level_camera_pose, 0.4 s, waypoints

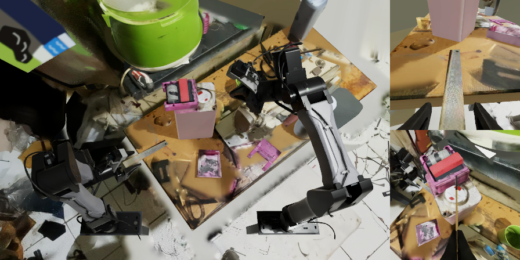R 115 734 404, -72 64 27, 37 3 93, 2. L -228 1047 297, 83 29 48, 51 -3 -86, 54. Camera 1051, 0 93 37, 100 0 0
R529683351428564527537503593002 L443762324583529548551497414054

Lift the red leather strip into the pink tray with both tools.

R528679350427561530537500593000 L443759325584523548550499413056
